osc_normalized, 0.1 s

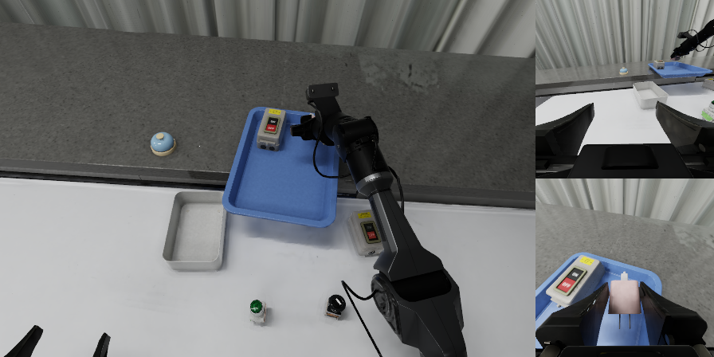R 650 -135 179, 81 14 -56, 17 -98 0, 42. L 183 274 163, 99 -7 -13, -9 -99 -8, 100. Camera 119 -33 689, 58 1 -82, 2 -100 0

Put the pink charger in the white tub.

[0.005, 0.004, -0.042, -0.004, 0.017, 0.001, 0.29, 0.000, 0.000, 0.000, 0.000, 0.000, 0.000, -1.00]
